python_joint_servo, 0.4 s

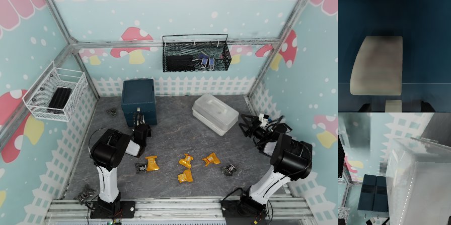R joints -31 106 41 53 -66 68, 413 -373 143, 81 58 -9, 4 -21 -98, 90. L joints -22 114 41 49 -24 -10, 457 207 42, 92 9 -38, 10 -100 -1, 45. Camera -119 45 883, 63 0 -78, -1 -100 0
right.servo_j([-0.538, 1.842, 0.710, 0.933, -1.157, 1.192])
right.gripper.move(0.090)
left.servo_j([-0.377, 1.990, 0.707, 0.860, -0.421, -0.168])
left.gripper.move(0.045)

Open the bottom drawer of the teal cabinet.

left.servo_j([-0.376, 1.990, 0.708, 0.860, -0.428, -0.168])
left.gripper.move(0.008)
